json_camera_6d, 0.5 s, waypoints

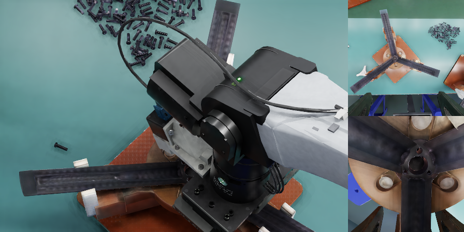R 63 100 800, -1 46 89, 68 -65 35, 72. L -318 -138 653, 9 -2 100, 99 13 -8, 92. Camera 836, 1 -46 -89
{"right": {"position": [0.063, 0.100, 0.800], "rotation": [-0.734, -0.605, 0.310, 0.679, -0.647, 0.346], "gripper": 0.072}, "left": {"position": [-0.318, -0.138, 0.653], "rotation": [0.127, -0.992, -0.026, 0.988, 0.129, -0.083], "gripper": 0.092}}

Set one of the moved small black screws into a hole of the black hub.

{"right": {"position": [0.060, 0.067, 0.767], "rotation": [-0.722, -0.632, 0.282, 0.690, -0.633, 0.350], "gripper": 0.072}, "left": {"position": [-0.318, -0.138, 0.653], "rotation": [0.127, -0.992, -0.027, 0.988, 0.129, -0.083], "gripper": 0.092}}
